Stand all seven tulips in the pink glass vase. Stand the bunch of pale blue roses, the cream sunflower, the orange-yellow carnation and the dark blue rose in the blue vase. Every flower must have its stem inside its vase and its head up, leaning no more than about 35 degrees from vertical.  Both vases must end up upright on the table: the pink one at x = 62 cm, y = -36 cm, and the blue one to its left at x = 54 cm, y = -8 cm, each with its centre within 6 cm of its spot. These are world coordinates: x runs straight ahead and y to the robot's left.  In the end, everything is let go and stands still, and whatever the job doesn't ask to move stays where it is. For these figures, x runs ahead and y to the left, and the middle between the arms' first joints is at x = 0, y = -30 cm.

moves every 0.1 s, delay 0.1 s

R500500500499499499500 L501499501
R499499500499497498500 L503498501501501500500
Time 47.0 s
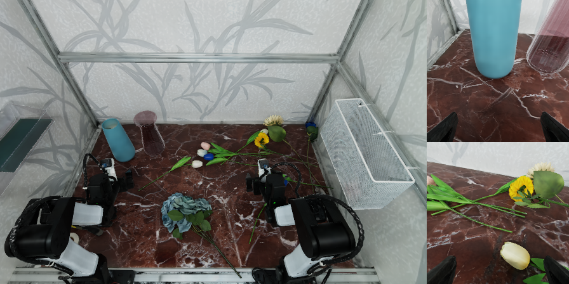C550 R546704375493540591599489513095 L396704376489540591599497513095

R495498503497493496500 L504496502
R490495507495489494500 L505495502502501500500
R481489517494485491500 L507492504504502500500
R472484525494483490500 L508489505505502501500
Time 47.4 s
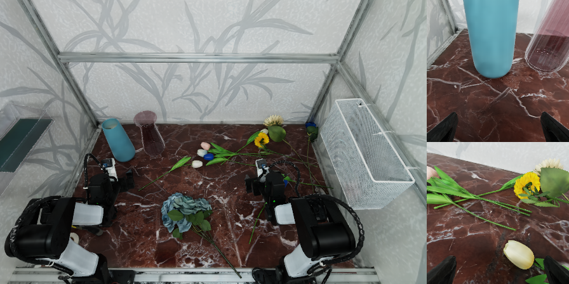C550 R543705377488545588597485521095 L397704376490540591599497512095

R475488520494485491500 L507488505505501501500
R472495518492485491484 L507487505506501501500
R468506516489485490484 L506485506507501501500
R468508517489485491491 L506484506507501501500
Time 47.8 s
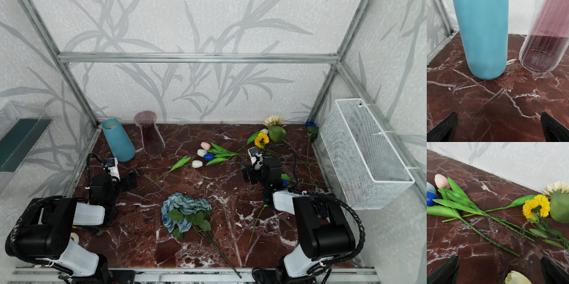C550 R536699386481549585592478533079 L400703377492538592600497510095

R466506520489484490487 L508481507508501501500
R466505520488483489487 L510480508509501501500
R469505517489485490493 L509479508509501501500
R468507516489483490489 L510476509510501501500
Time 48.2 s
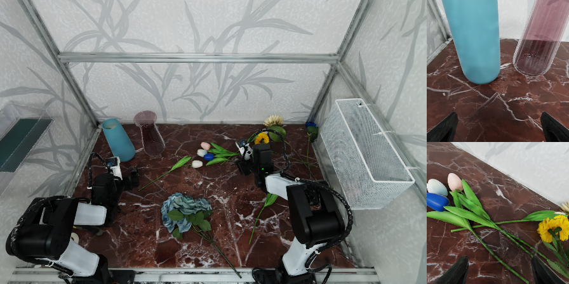C550 R526697395474556579583472548067 L404701378495534594600497506095

R467511515487482488489 L512474510511502501500
R475512511489485490493 L510476510510501501500
R474512509488484490490 L511473511511502501500
R474514507487482489490 L512472512512502501500
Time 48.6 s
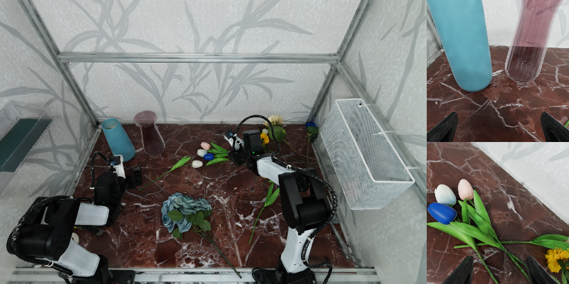C550 R519698402469564570573469561052 L408697379498529596600497503095

R471513512486479487486 L515470513513503501500
R469514511486477486491 L517469515514503501500
R473518504484477486489 L517470516514503502500
R476521499483477485494 L517471516513503502500
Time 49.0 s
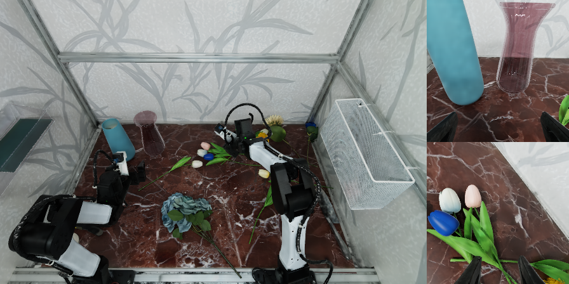C550 R510698411466573559557466575036 L413691382502520598600497498095

R485521491485482489500 L510476512511502502500
R489522488485483489500 L508478513510501501500
R491521486486484490500 L507481513510501501500
R489517492487485491500 L509482514509502501500
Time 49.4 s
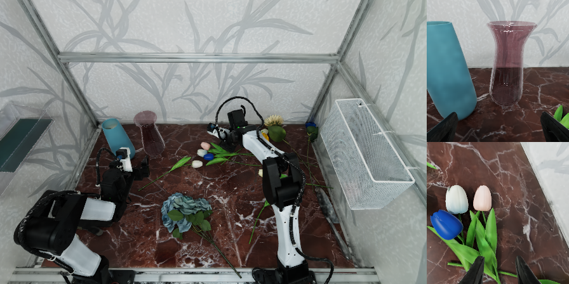C550 R507701414466582547541468585033 L417687386505513599600498495095

R491515489489488494500 L507484510508501501500
R492515486489489495500 L506484509508501501500
R493515485489490495500 L506485509507502501500
R493513489490490495500 L506486509507502501500
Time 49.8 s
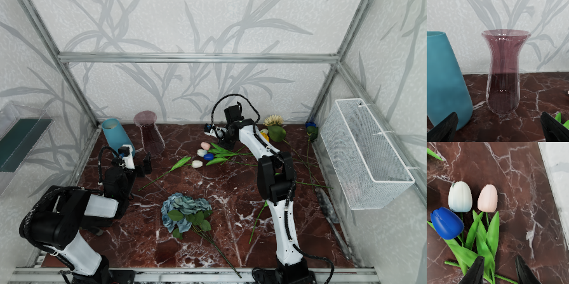C550 R505702414467586540532470590033 L419685388506509599600499494095

R492514490491490495500 L506486509507502501500
R492515488490490495500 L507486509507502501500
R493515487490491495500 L508488508506502501500
R495513486491493497500 L507488506506502500500
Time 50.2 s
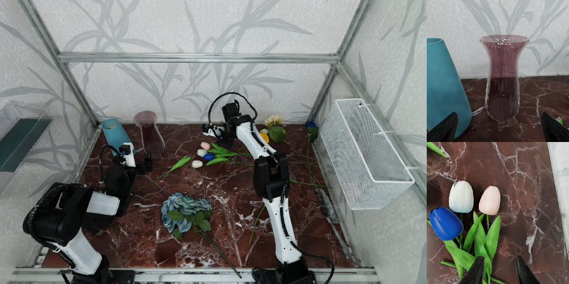C550 R503703416468588535524471593033 L420683390507506600600499493095

R497512485491495498500 L505490504505502500500
R498510485492496499500 L503492503504501500500
R497508488494497499500 L503492503503501500500
R497509489494497500500 L503492503503501501500
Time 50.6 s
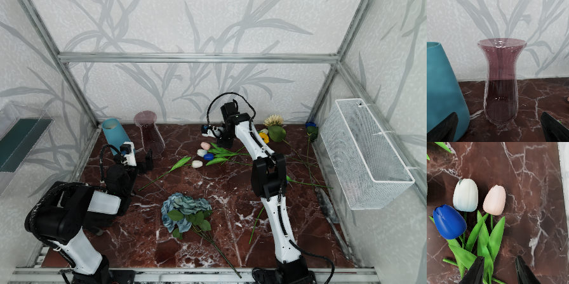C550 R503704414469590532521474594033 L420683391507504600600499493095

R496508491495498500500 L503494503503501501500
R496506494497498500500 L503496501
R497503496 L502499500
hold
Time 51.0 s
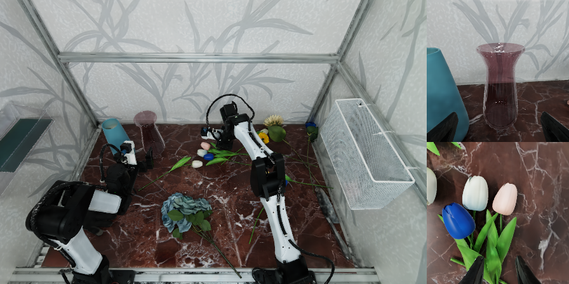C550 R502707412469591527519478596033 L421681392508502600600500492095

hold
R501498501
R501498501
R501498501
R501499501
R501499501
R501499501
R501499501
hold
R500500502 L500501505
R500501502500501501500 L500501509
R498504504 L501500523
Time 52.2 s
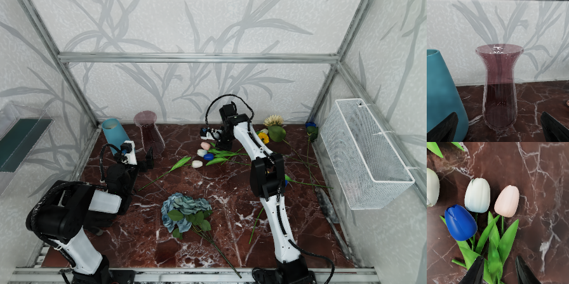C550 R502707412469591527518478596033 L421681392508501600600500492095

R495506505500501503500 L502501534
R493512507 L502502542
R490518509500501503500 L502506544
R491521509 L499509537496500500500
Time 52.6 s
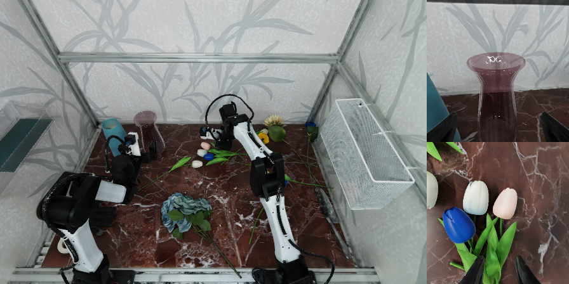C550 R501708413467590528518477596033 L424678405509498600600500491095

R488524510 L497510537496499500500
R486525511 L496511539495499500500
R486519510 L496510533495499500500
R486521508 L496511530495499500500
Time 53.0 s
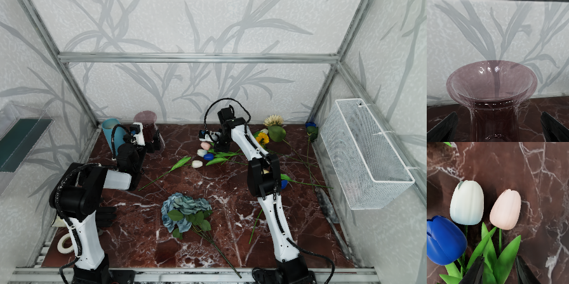C550 R499715416467590527519478596033 L425678417510498600600500490095

R487521509 L495512528495499500500
R490515508 L495512521496499500500
R494510505 L494512512495499500500
R497506501 L493511504496499500500
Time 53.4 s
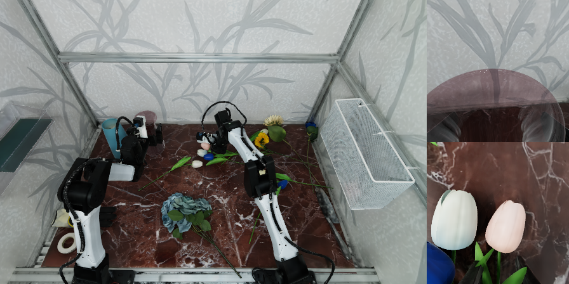C550 R496719418466590528519477596033 L426679423510499600600500490095

R497506500 L493509503496498500500
R497506500500501501468 L493507503497498500460
R497506501500501501468 L493507503497498500460
R498506499499501501487 L494506502498499500460
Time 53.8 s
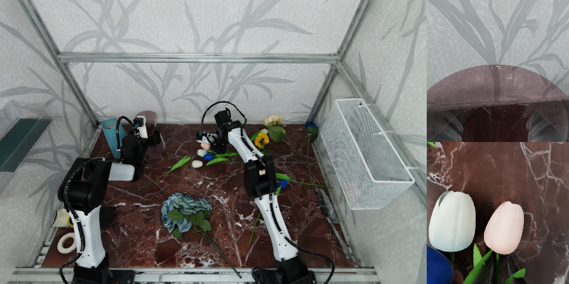C550 R496720418466590529519477595003 L425680424509500600600500491071

R498503498 L496506501498499500460
R499503498 L496506501498499501460
R499503498 L497506501498499501460
R499503498 L497506500
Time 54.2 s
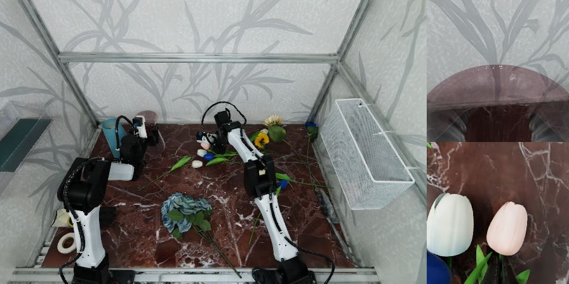C550 R496720418466589529520477595003 L425680424509501600600499491071

R500503498 L498506500
R499500498 L498505500
R498497498 L499504500
R492489497499499501499 L499504500
R487481497500499502499 L499503500
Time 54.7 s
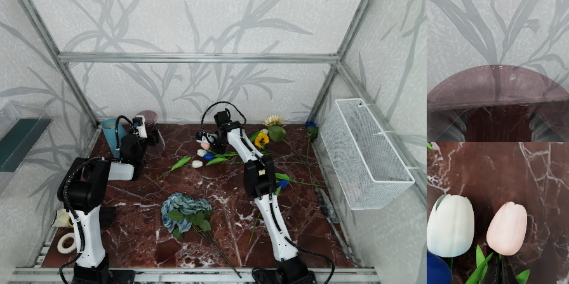C550 R495720418465590528520478595003 L425680424509501600600499491071

R479471495501500505499 L499503500
R474464492501500508499 L499503500
R477466494501500508499 L499503499
R484453495504502511499 L499502499
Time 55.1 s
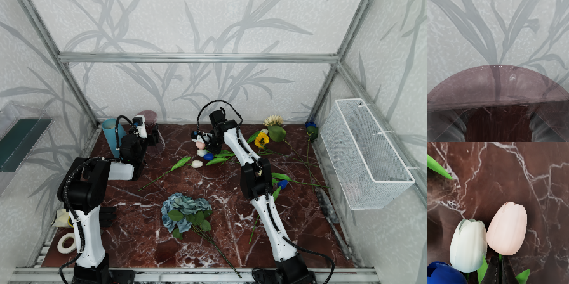C550 R487716415461589526520481596003 L425680424509501600600499491071

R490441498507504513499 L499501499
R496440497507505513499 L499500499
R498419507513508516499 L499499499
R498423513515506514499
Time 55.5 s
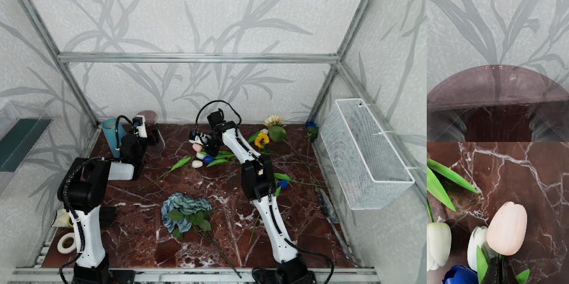C550 R485711410456586524525486596003 L425680424509501600600499491071

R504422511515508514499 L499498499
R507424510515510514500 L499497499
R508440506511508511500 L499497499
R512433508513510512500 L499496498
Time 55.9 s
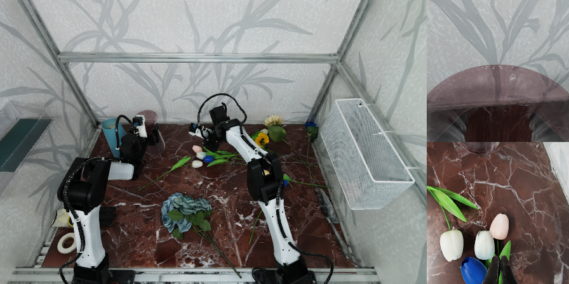C550 R485699409450580532533484593000 L425680425509501600600499491071

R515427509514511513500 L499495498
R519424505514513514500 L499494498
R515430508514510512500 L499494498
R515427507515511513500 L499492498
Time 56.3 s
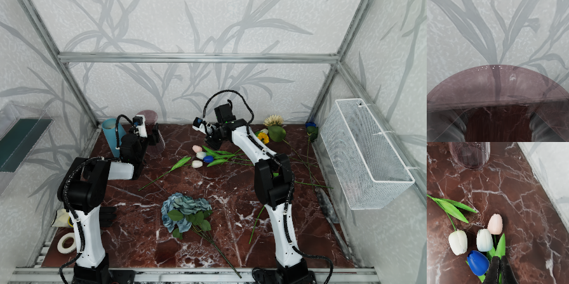C550 R488688408447574541544483588000 L425680425509501600600499491071

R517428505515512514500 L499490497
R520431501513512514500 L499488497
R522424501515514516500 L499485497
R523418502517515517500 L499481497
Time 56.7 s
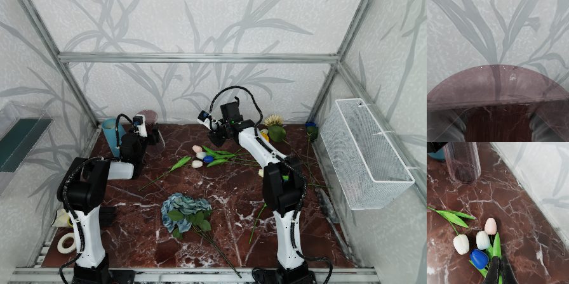C550 R492678407444566550554484582000 L425680425509503600600499491071

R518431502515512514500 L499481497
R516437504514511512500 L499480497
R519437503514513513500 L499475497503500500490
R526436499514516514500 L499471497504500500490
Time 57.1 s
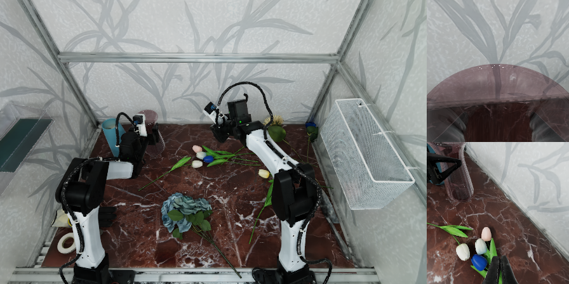C550 R494667406442557559563486576000 L425680425509505599600500491071

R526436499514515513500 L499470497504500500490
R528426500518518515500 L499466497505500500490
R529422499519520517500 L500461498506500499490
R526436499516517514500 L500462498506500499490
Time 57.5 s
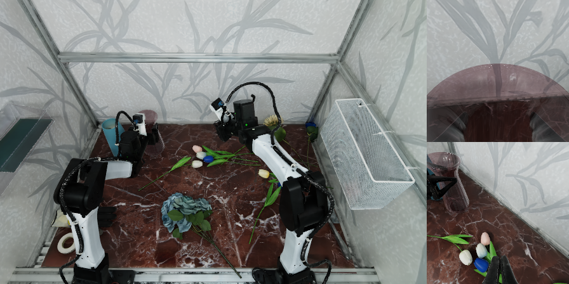C550 R499658403444548568574491567000 L425680425509509599600500491071

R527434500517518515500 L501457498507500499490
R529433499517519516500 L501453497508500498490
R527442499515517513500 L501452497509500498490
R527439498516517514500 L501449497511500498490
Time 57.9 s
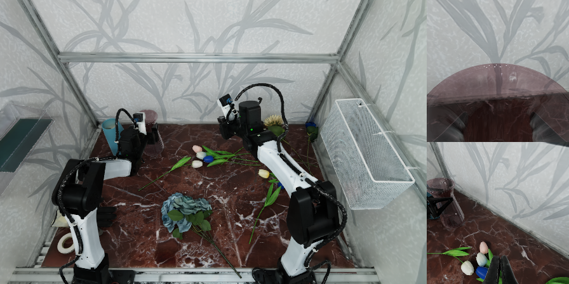C550 R503650401449538577582497557000 L424680425509513599600501491071

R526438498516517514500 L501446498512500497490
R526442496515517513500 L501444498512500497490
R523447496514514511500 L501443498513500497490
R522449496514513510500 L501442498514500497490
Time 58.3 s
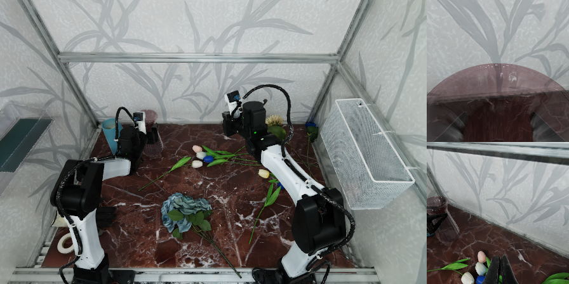C550 R507643401455529584588502547000 L424680425509515598600502491071

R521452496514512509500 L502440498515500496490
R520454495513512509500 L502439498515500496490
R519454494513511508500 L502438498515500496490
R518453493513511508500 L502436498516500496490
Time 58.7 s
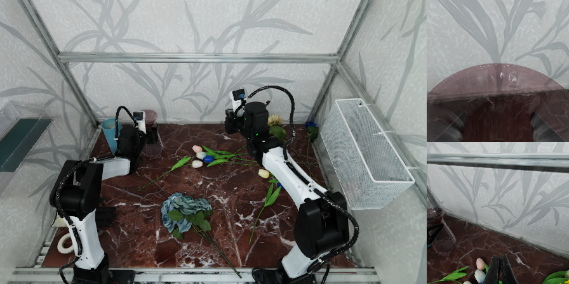C550 R509640402459524588591506540000 L424680425509517598600502491071

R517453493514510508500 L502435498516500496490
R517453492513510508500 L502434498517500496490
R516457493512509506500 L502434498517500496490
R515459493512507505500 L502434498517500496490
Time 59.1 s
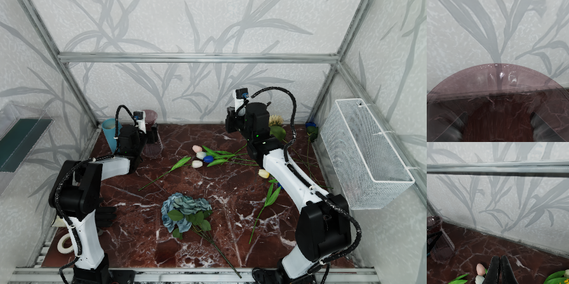C550 R511638401463521591593509536000 L424680424509518598600503491071

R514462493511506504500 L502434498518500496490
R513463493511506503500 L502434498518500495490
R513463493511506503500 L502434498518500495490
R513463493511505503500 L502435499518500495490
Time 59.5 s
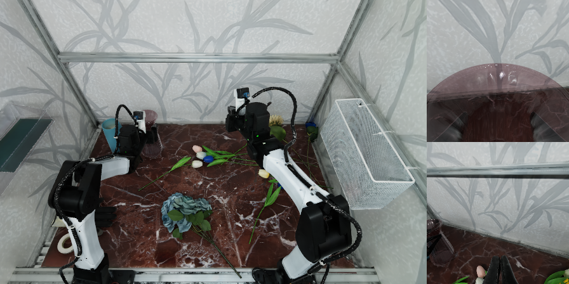C550 R512635401465518592594510534000 L424679424509519598600503491071

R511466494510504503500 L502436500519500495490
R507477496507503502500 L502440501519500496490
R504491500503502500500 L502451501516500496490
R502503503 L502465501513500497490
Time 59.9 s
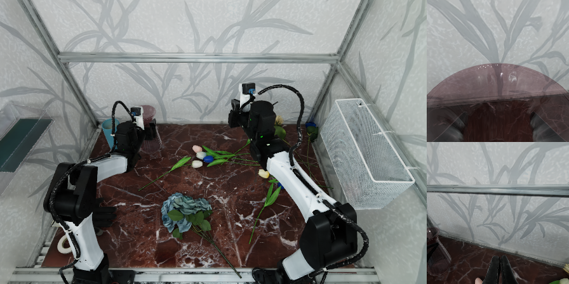C550 R514626399467508594594509532000 L424669424508511599600502491071

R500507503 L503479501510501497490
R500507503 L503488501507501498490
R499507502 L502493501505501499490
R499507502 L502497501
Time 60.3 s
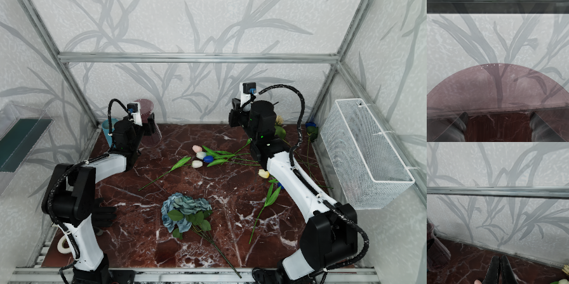C550 R514626399468508594594509532000 L424663424508504600600500492071

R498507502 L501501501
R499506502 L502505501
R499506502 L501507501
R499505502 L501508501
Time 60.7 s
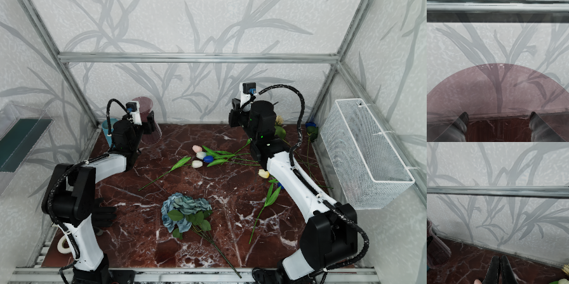C550 R514627399468509594594509532000 L424661424508501600600500492071

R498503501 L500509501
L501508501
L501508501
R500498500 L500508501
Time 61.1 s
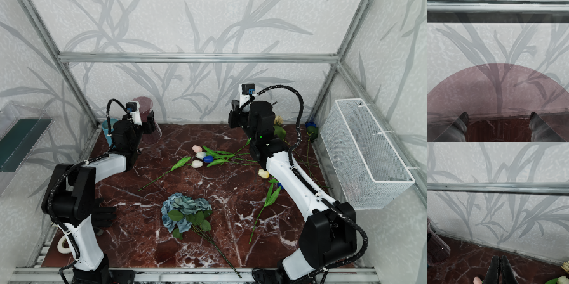C550 R514628400468511594595509532000 L424661424508501600600500492071

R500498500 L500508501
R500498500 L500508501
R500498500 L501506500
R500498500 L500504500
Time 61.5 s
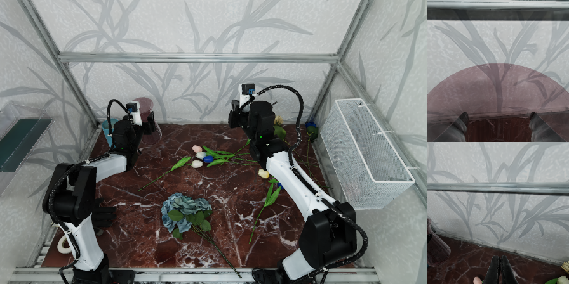C550 R514628400468511594595509532000 L424663424508502600600500492071

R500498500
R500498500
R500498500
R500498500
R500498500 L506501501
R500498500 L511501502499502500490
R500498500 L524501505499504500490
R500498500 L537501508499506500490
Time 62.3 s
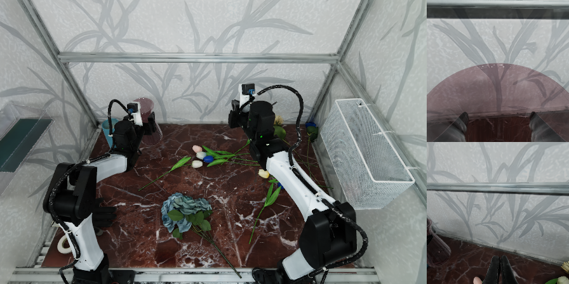C550 R514628400468511594595509532000 L426664425509502600600500491071

R500498500 L534498509500506500490
R500498500 L536495509500506500490
L535494510500506500490
L538493512501506500490
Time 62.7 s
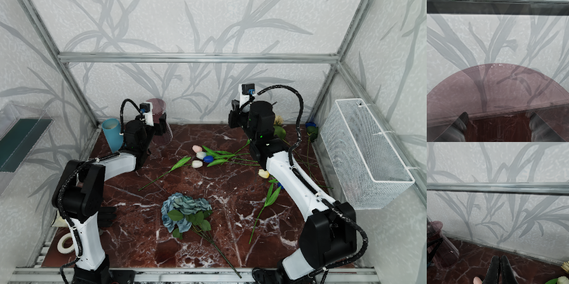C550 R514628400468511594595509532000 L439665427518503598598500482071

L540495513500506500490
L546497511500507500490
L546498511499507500490
L545498511499507500490
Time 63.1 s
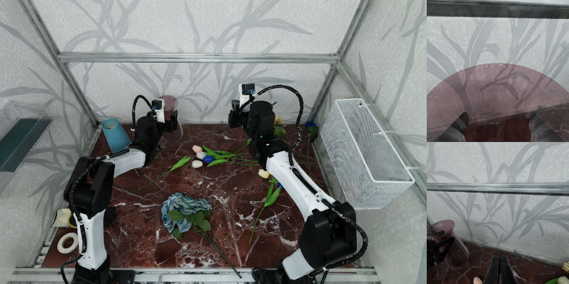C550 R514628400468510594595509532000 L453664430526502597597500474071

L543498511499507500490
L541497511499507500490
L542497511499508501490
L544497510499508501490
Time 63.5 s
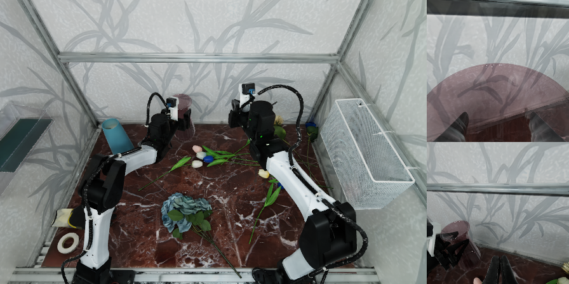C550 R514628400468510594594509532000 L467664434533502594594500467071

L545497510499508500490
L546498509499509501490
L547498509499509501490
L546498509499509501490
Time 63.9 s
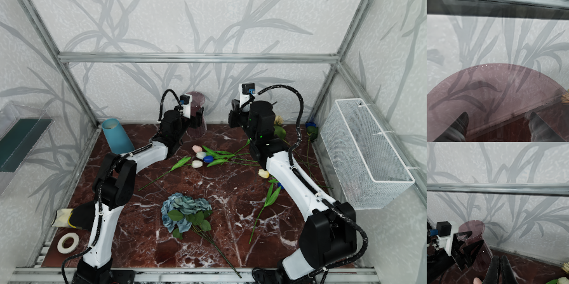C550 R514628400468510594594509532000 L481664437541501591591500459071

L541508508498508501490
L535517506498507501490
L523518504498505501490
L512523502498502501490
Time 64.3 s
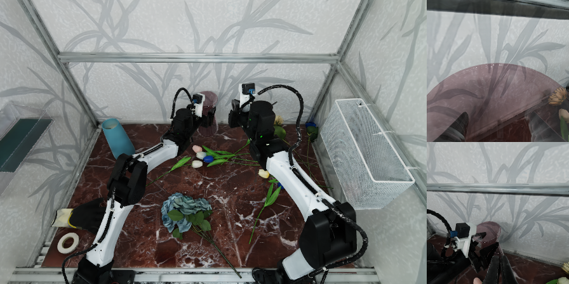C550 R514628400468510594594509532000 L493669439548501588588500452071

L504520501
L501513501
L500509500
L500509500
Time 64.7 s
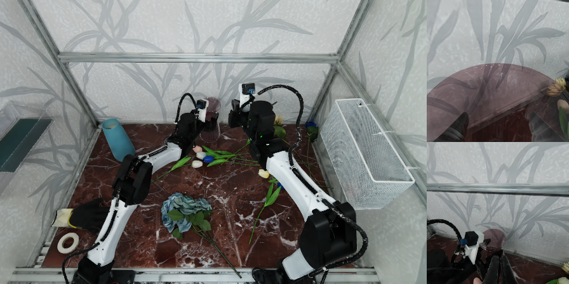C550 R514628400468510594594509532000 L495675439549504587587500451071

L499508500
L499508500
L499508500
L499507499
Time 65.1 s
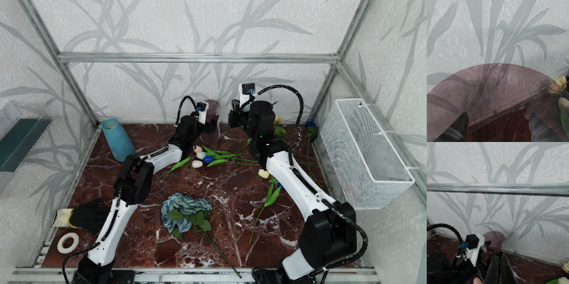C550 R514628400468510594594509532000 L495678439549504587587500451071

L499508500
L499508500
L499505500
L499503500
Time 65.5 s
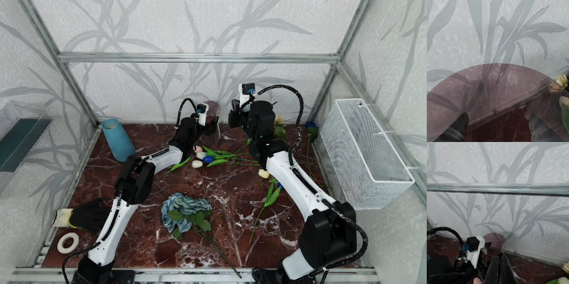C550 R514628400468510594594509532000 L495680439549503587587500451071

L499503500
L499504500
L499503500
L499503500
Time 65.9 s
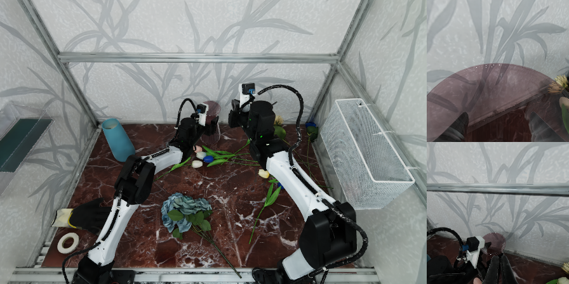C550 R514628400468510594594509532000 L495680439549502587587500451071

L499504500
L499504500
L499504500
L499504500
